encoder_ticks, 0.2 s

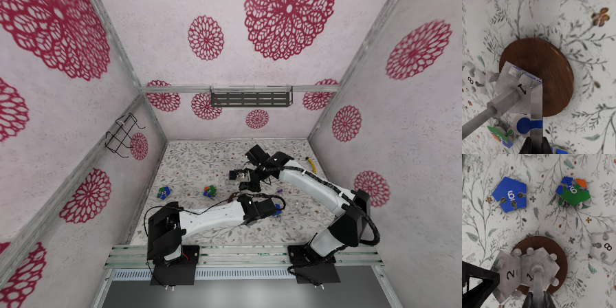R joints 41 98 90 -61 -26 -48, 240 10 195, -5 54 -84, 100 8 -1, 9. L joints -72 100 75 -58 -26 14, 175 5 111, 46 4 -89, -88 -9 -46, 9. Camera -56 59 799, 64 0 -77, 0 -100 0
2514,3162,3071,1356,1749,1506,9,1231,3187,2905,1383,1756,2204,9

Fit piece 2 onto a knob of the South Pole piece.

2516,3164,3075,1354,1750,1508,30,1234,3187,2904,1382,1762,2207,47
